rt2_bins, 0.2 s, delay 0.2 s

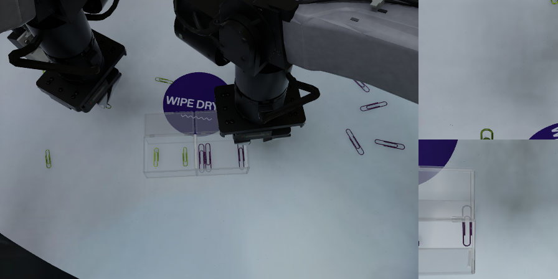R 245 -58 83, -6 -7 -100, 7 -100 6, 24. L 311 165 85, -2 1 -100, 84 -54 -2, 7. Camera 55 18 567, 36 -2 -93, -4 -100 0

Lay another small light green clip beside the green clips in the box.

0 128 106 128 129 129 135 190 121 119 128 128 128 108 247
